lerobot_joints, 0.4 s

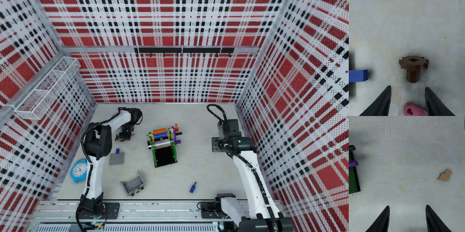R joints 2 61 63 -62 1 1, 256 -298 202, 50 1 -87, 1 -100 0, 50. L joints -16 132 106 -75 -29 -112, 407 267 34, -3 50 -86, 100 5 -1, 47. Camera -124 -71 879, 65 0 -76, 0 -100 0
{"right_j1.pos": 2.1, "right_j2.pos": 61.3, "right_j3.pos": 62.9, "right_j4.pos": -61.9, "right_j5.pos": 0.8, "right_j6.pos": 1.2, "right_grip.pos": 54, "left_j1.pos": -16.1, "left_j2.pos": 131.6, "left_j3.pos": 105.7, "left_j4.pos": -74.6, "left_j5.pos": -28.6, "left_j6.pos": -111.9, "left_grip.pos": 50}

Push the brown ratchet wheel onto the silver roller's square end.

{"right_j1.pos": 2.1, "right_j2.pos": 61.3, "right_j3.pos": 62.9, "right_j4.pos": -61.9, "right_j5.pos": 0.8, "right_j6.pos": 1.2, "right_grip.pos": 55, "left_j1.pos": -14.5, "left_j2.pos": 131.9, "left_j3.pos": 102.7, "left_j4.pos": -69.7, "left_j5.pos": -31.9, "left_j6.pos": -108.8, "left_grip.pos": 49}
